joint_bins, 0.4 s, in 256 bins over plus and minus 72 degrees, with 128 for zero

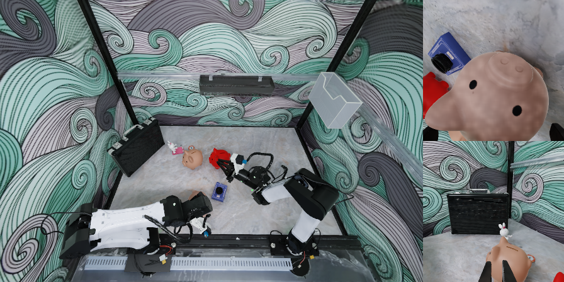R joints 39 101 30 81 -21 4, 300 16 209, 49 86 15, 87 -49 -1, 8. L joints -71 59 36 -43 -26 76, 137 120 98, 54 -20 -82, -47 73 -49, 97. Camera -149 66 868, 66 -1 -75, 0 -100 2

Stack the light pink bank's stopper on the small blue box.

128 128 128 128 128 128 19 131 130 126 134 129 131 254
